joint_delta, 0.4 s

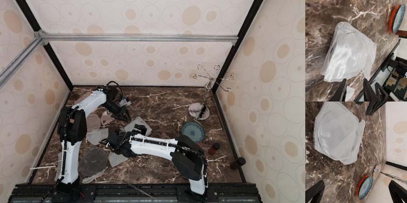R joints 68 109 82 -56 50 -2, 263 -12 133, 72 -23 -65, 59 -30 75, 98. L joints -16 130 108 -71 44 4, 379 70 100, -22 -65 -73, -23 -69 69, 29. Camera -114 -64 893, 63 -2 -78, 0 -100 2

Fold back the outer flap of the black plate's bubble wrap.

R517542509536587464501 L502557531480553563483
